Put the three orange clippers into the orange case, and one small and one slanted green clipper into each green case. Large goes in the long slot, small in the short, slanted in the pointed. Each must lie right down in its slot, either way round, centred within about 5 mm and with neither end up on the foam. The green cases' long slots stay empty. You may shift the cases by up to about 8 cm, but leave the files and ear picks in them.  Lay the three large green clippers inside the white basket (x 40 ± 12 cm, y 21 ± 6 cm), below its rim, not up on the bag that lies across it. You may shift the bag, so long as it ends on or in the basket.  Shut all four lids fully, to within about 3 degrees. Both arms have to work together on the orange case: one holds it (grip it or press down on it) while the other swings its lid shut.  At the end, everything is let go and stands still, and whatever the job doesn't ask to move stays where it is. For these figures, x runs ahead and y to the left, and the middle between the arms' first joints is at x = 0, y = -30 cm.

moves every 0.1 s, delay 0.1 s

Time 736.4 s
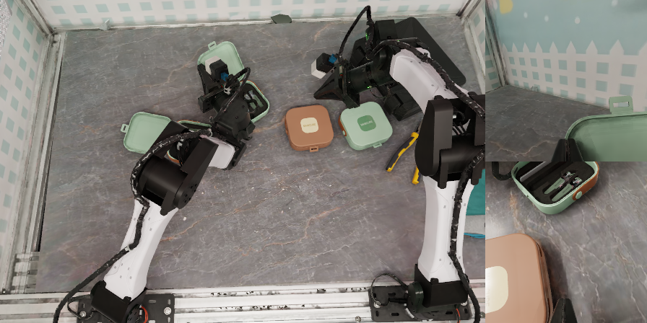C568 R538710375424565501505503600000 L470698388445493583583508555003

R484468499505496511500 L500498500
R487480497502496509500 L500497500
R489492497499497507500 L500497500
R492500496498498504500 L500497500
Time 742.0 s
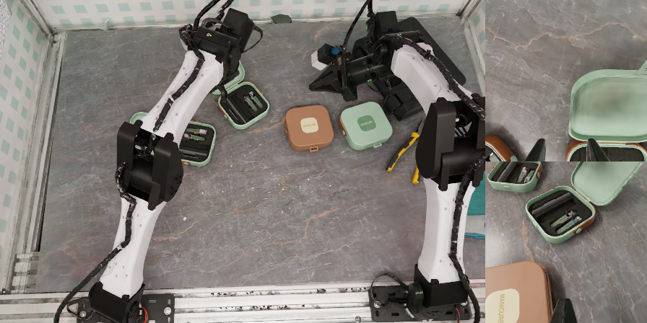C568 R534701375418557501501500600000 L473700380471588537580502560034

L502493501
L502493501
L502492501
L502492501
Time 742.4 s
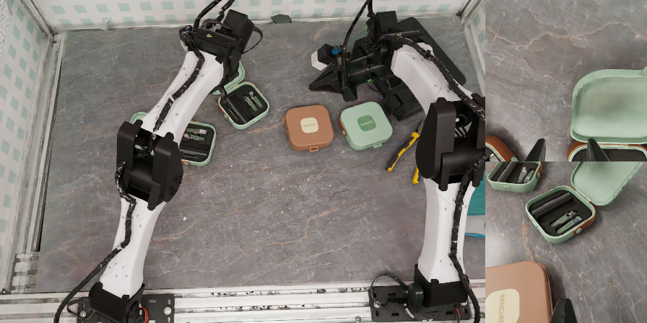C568 R534701375418557501501500600000 L473701380470588537580502560034

L502494501
L501498500
hold
hold
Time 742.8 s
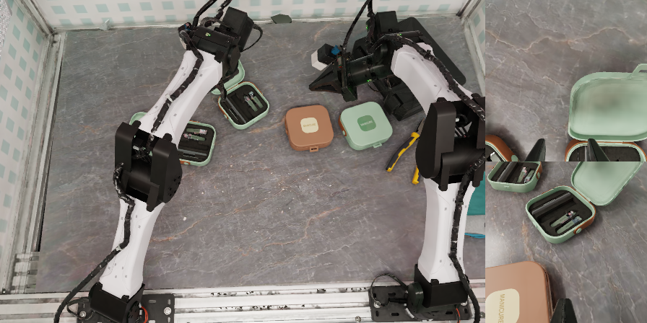C568 R534701375418557501501500600000 L473699381471587539580500560034

L499506504
L497511508
L498511507
L497515509
L495519509498500501500
L494522510497500501500
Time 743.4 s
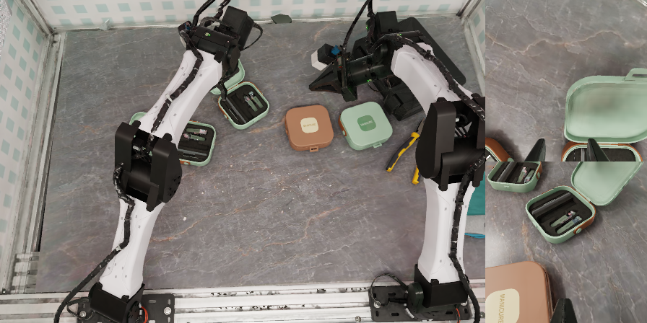C568 R534701375418557501501500600000 L473698382471587540580498560034

L495523509497500501500
L496527508496500502500
L496528506495501502500
L497529507495501502500
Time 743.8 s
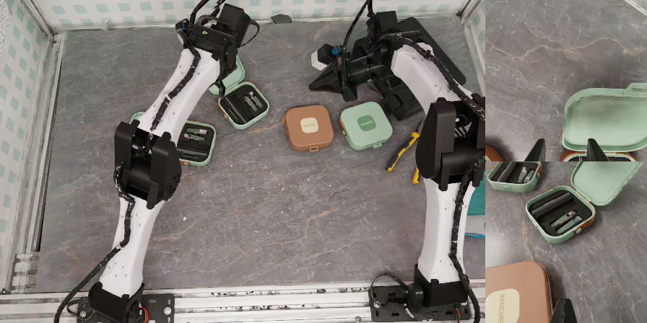C568 R534701375418557501501500600000 L472699384472587541579497561034

L495529506495501502500
L495527506495501502500
L496525503495501502500
L497523503496501501500
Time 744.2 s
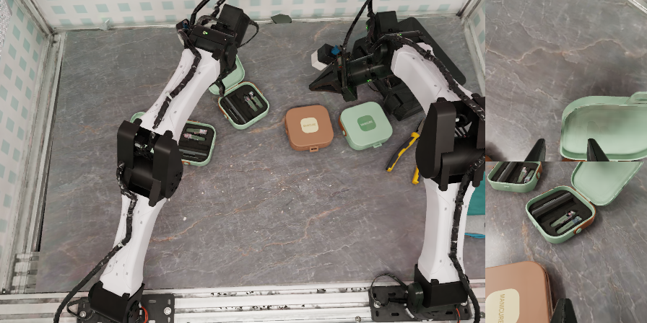C568 R534701375418557501501500600000 L472701386471587541579498561034

L497522501495501501500
L497523501495501501500
L497522500495501501500
L498521500495501501500
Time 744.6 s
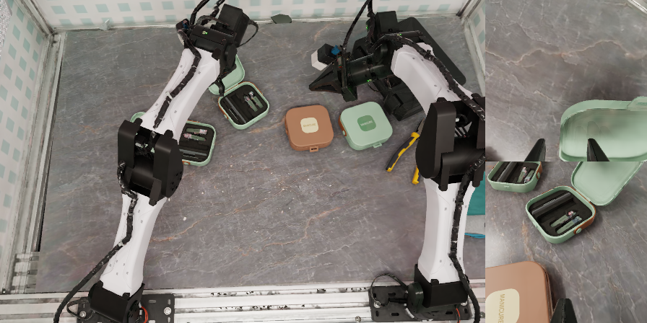C568 R534701375418557501501500600000 L471702386471587540579498561034

L500514500497501501500
L501506500
hold
L501497500
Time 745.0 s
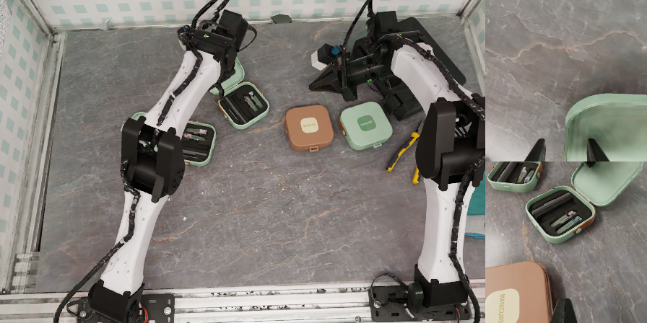C568 R534701375418557501501500600000 L471707386470588537580502560034

L501497500
L501497500
L501497500
L501497500
L501497500
L501497500
L501497500
L501497500
L501497500501500499465
L500497500500500499465
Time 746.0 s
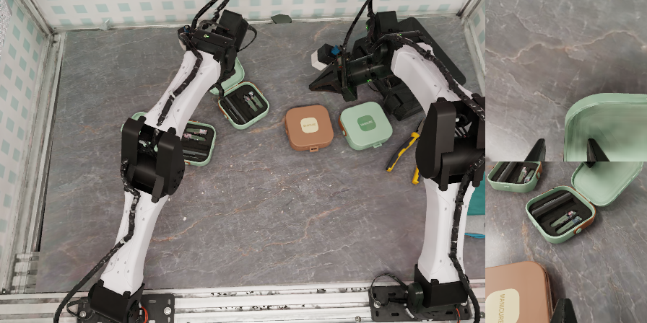C568 R534701375418557501501500600000 L471707386470588537580502560024

L500498500500500499486
L500498500
L500498500
L500498500
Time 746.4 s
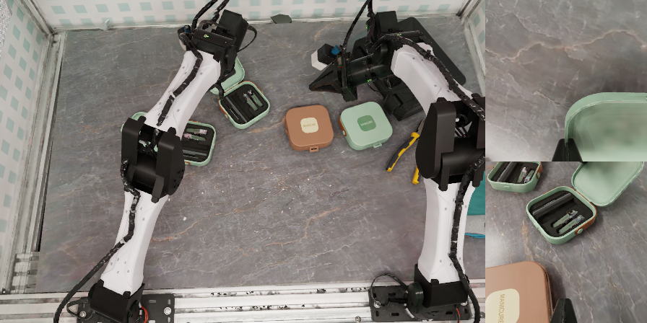C568 R534701375418557501501500600000 L471708386470588537580502560002

L501496498504500502498
L503494497508500505498
L503492496514499509498
L504489497518499513498
L505489498522499514498
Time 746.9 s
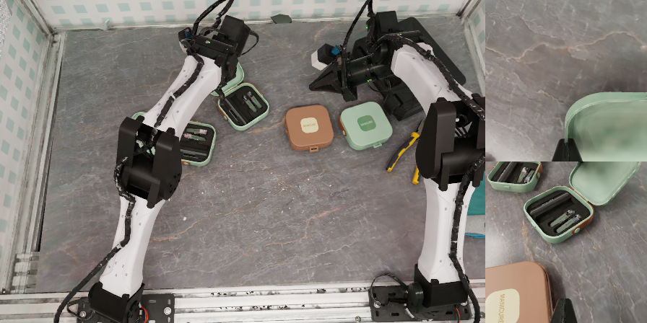C568 R534701375418557501501500600000 L471707384467584542580502560002

L504489499523498515499
L502489500524498516499
L502489501524498516498
L502490500524498516499
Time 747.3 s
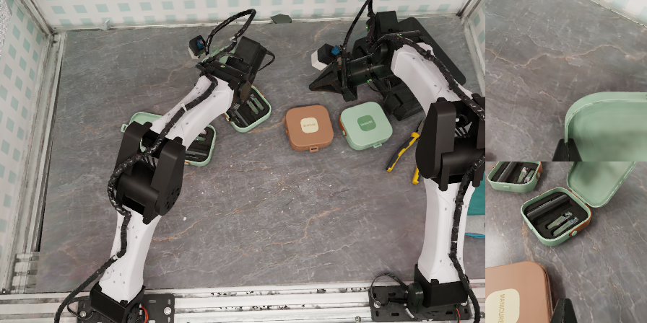C568 R534701375418557501501500600000 L473705382458572556580501559002

L501491499523497516498
L501492498523497516498
L501493496523497516498
L501494494523498516498
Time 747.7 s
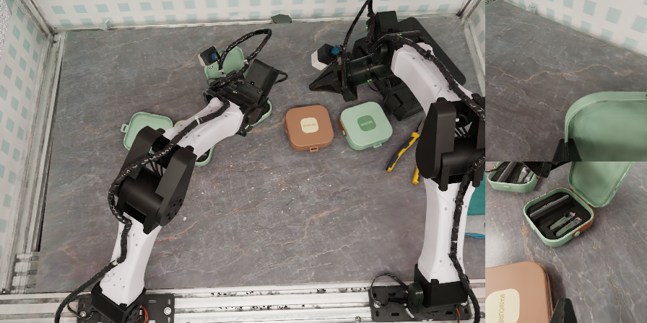C568 R534701375418557501501500600000 L476703380448548570580501559002

L501495494521498515498
L500496496516498512498
L501497496515498511498
L501497495516497512498
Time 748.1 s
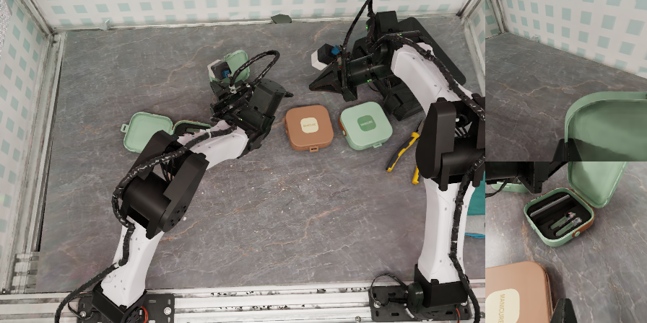C568 R534701375418557501501500600000 L477702378444528578581501558002

L500500494515496511498
L501502493515496510498
L501500492515496510498
L499500493511497507498
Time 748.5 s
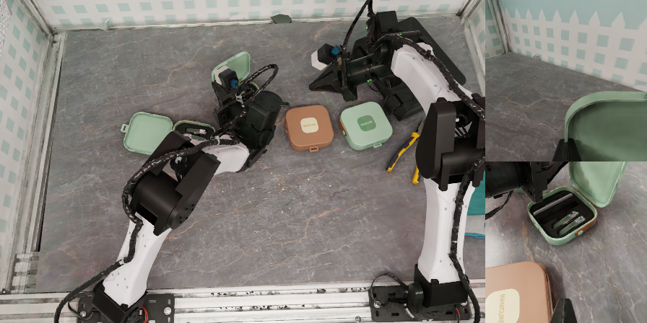C568 R534701375418557501501500600000 L478702378442511580581502559002

L497500493507497504498
L496499494504498502499
L496502495502498501499
L496506495
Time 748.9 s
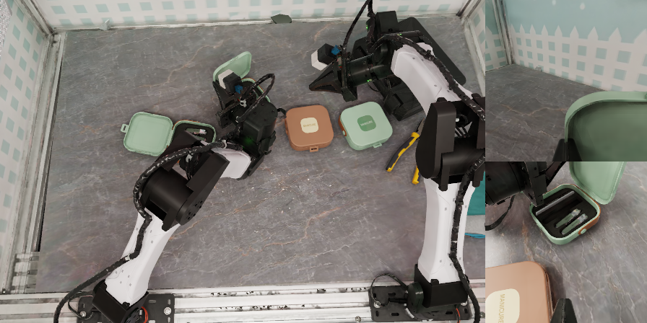C568 R534701375418557501501500600000 L479700377440503580580501560002

L497508495
L498508496
L499508498
L500507499
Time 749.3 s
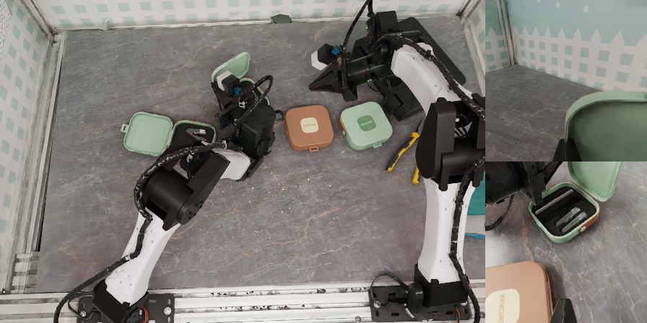C568 R534701375418557501501500600000 L478700377439501579579500561002

L500505499
L501502500
hold
hold
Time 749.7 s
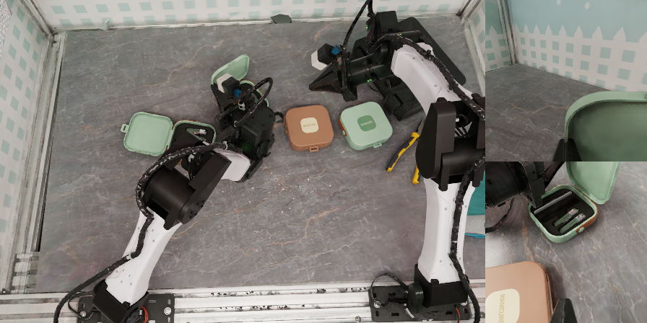C568 R534701375418557501501500600000 L478702376439502579579501561002

L501500500500500500517
L501500500500500500517
L501500500500500500512
hold
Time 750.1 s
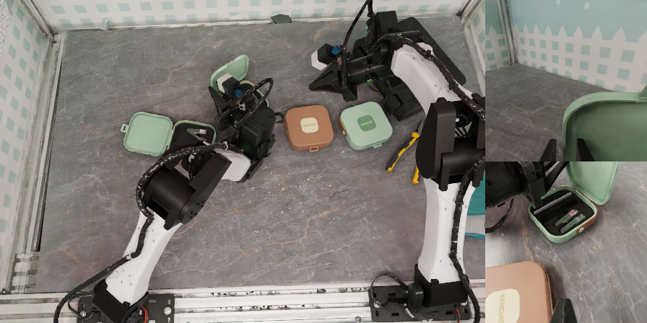C568 R534701375418557501501500600000 L478702376439502579579501561017

L503500496
L507500490
L511495486496506500500
L512490483492512500500
L508471489488517500500
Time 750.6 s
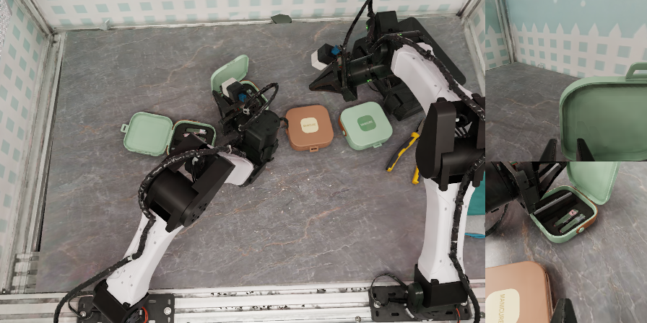C568 R534701375418557501501500600000 L481704373441503581581505558017

L507447498488520497500
L509437505488522496491
L508444507485523498491
L508467508481524501487
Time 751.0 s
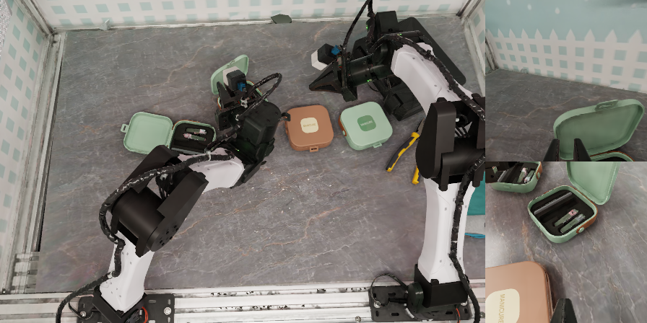C568 R534701375418557501501500600000 L484688371458513590591508542010

L510484509479525502492
L510493514480526502500
L507496517481526501500
L501494520482526501500
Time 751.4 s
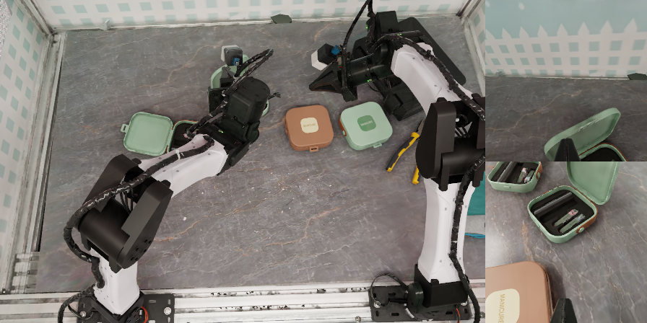C568 R534701375418557501501500600000 L485683375478530593597515519000

L497490521483526500500
L495486520484527499500
L495485518485528499500
L495487516485528499500
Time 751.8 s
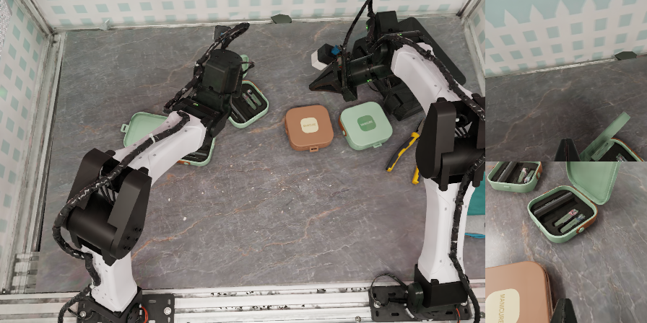C568 R534701375418557501501500600000 L480684384497547588599516495000

L496491515484529500500
L497498513483529500500
L497508510481529501500
L499519501480529502500
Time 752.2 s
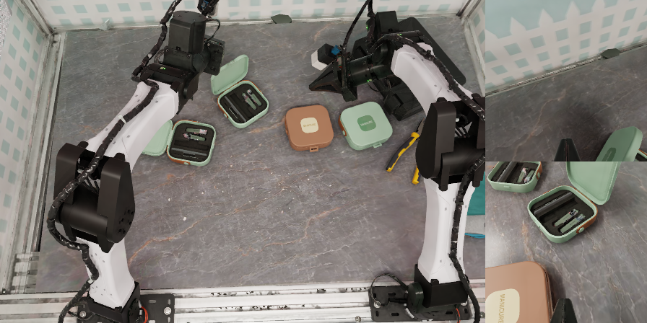C568 R534701375418557501501500600000 L475678393517557580595512471000

L502524494479529501500
L506534488480528501500
L507540486480528500500
L506538485484522500500
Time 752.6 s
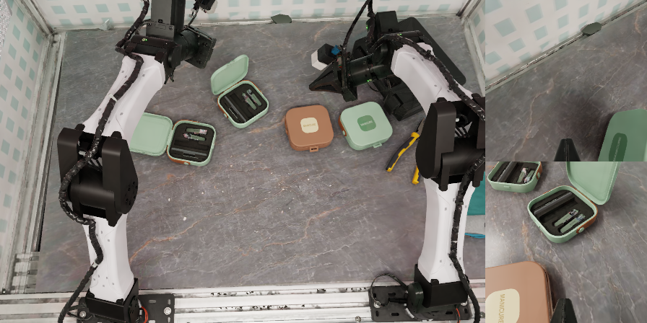C568 R534701375418557501501500600000 L474686396534570563585506448000

L504531487489516499500
L508512481494510498500
L513494479498506497500
L517488475499504497500
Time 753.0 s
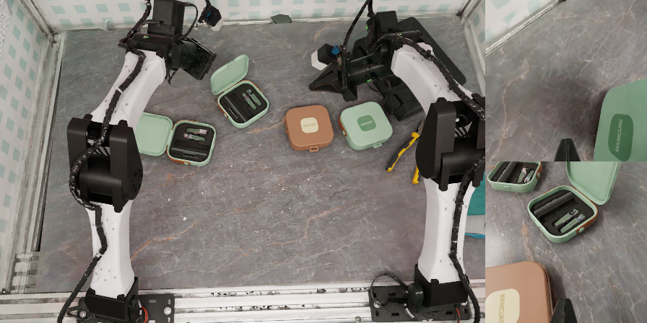C568 R534701375418557501501500600000 L475698393541578548577499436000

L520476473502503497500
L526466472506502496500
L527465471507500495500
L526474471507499496500
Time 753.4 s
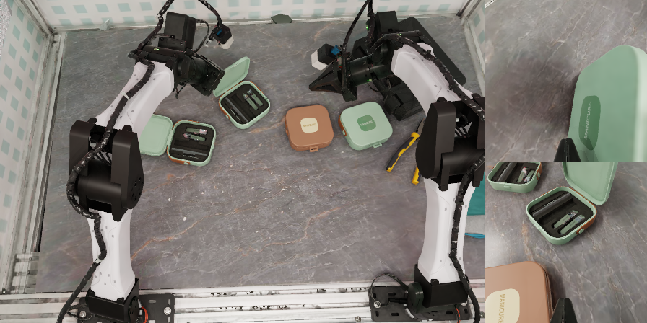C568 R534701375418557501501500600000 L481700383542581542574496433000

L526485472506498496500
L524497475506497496500
L521503478505497496500
L514495489506497495500
